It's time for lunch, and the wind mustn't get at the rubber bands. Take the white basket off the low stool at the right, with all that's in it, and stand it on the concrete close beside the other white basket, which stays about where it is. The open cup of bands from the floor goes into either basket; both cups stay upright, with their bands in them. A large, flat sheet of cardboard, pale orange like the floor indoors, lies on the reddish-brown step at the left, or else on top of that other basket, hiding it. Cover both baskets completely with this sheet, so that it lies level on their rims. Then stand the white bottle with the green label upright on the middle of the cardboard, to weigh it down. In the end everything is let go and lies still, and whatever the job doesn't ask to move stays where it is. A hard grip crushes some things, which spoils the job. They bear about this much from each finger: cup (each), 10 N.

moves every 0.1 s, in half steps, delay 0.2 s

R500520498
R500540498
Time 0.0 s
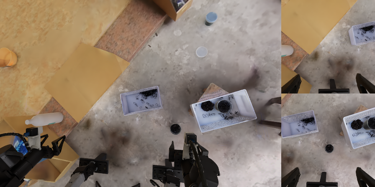C580 R521640211500590543600501499093 L372638211503589546600498498093

R501576494
R501592494
R503606494508500497500
R506612503513502495500
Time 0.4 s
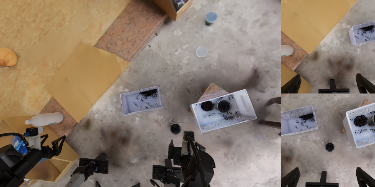C580 R521650210499592539600502499093 L372638211503589546600498498093

R509618509513502495500
R510618515515502496500
R512616517517502496500
R512616517517502494500
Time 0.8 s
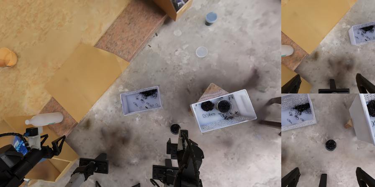C580 R520673206498593536600502499093 L372638211503589546600498498093

R512614519519500494500
R512614521519500494500
R514618522517500494500
R514622524515500494500
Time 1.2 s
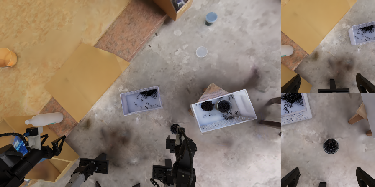C580 R520696203499593536600502498093 L372638211503589546600498498093

R513616526517500494500
R515606530519500494500
R514582536521500492500
R516564540521500492500
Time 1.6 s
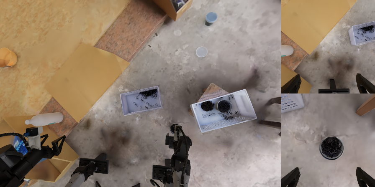C580 R520719201499594534600502497093 L372638211503589546600498498093

R514542540521500492500
R512532536519498494500
R509520525515498496500
R506514517510498497500
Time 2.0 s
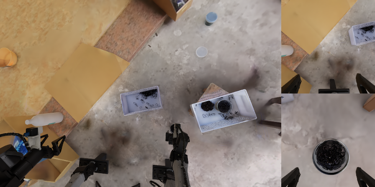C580 R521732203500593538600501497093 L372638211503589546600498498093

R505506511508500497500
R502504504
R500504498
R501504494
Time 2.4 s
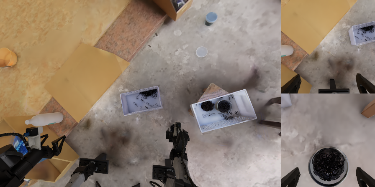C580 R522734206502590543600500497093 L372638211503589546600498498093

R499506492
R497506490
R497506490
R499504494
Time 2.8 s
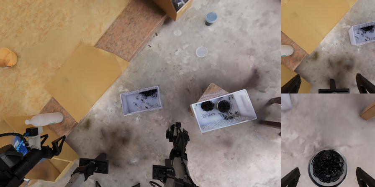C580 R522734206502590544600499497093 L372638211503589546600498498093

hold
hold
hold
hold
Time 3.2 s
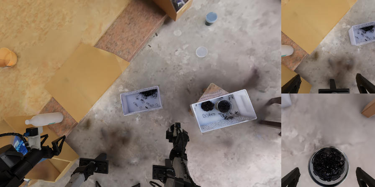C580 R522735205502590543600500497093 L372638211503589546600498498093

R500512502
R500526504
R500542504
R501546510
R504536519
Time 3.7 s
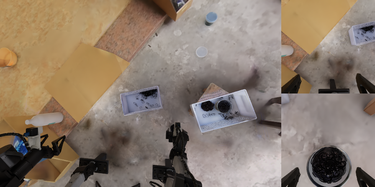C580 R522738204501591541600500497093 L372638211503589546600498498093

R505526527508500497500
R506512533510500497500
R506506533510500497500
R505500527508500497500
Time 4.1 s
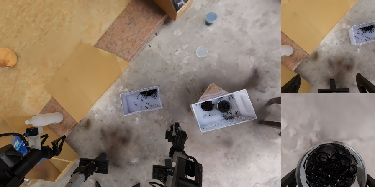C580 R521746203501592538600501497093 L372638211503589546600498498093

R502498518506500499500
R500496514504500498482
R500496514504500500482
R499498512502500500489
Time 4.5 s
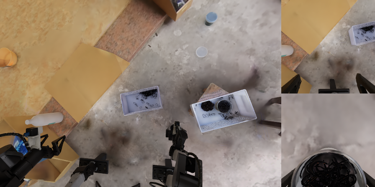C580 R522746205502591541600500497090 L372638211503589546600498498093

R499498510
R499498510
R498500504
hold
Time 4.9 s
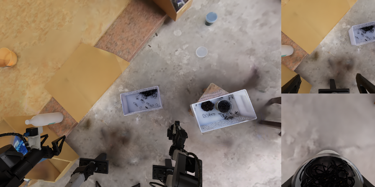C580 R522746206502591542600499497076 L372638211503589546600498498093

hold
R500498498
R500494498
R500476498
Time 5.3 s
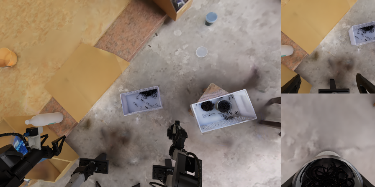C580 R522746206502591542600499496076 L372638211503589546600498498093

R500456498
R487420507
R475400511500496500500
R440400518496494502500
R417412523490496503500
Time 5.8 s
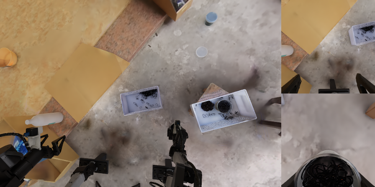C580 R522738209502589545600499497076 L372638211503589546600498498093

R400426529484496502500
R400430529484500500500
R405436538486504498500
R406438546490504497500
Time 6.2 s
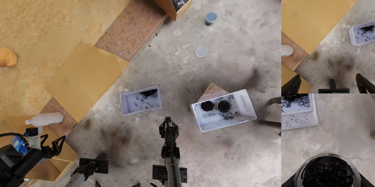C580 R506722217497589546600500507076 L372638211503589546600498498093

R405448558492504497500
R403464564492504497500
R404484566492502495500
R404490570494500495500
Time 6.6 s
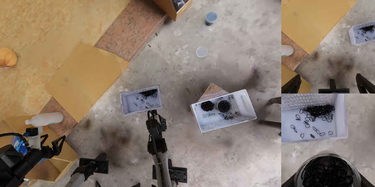C580 R486711228494590544599501512076 L372638211503589546600498498093

R403494578496498496500
R400496586498498496500
R402502588500496496500
R402508584500496496500
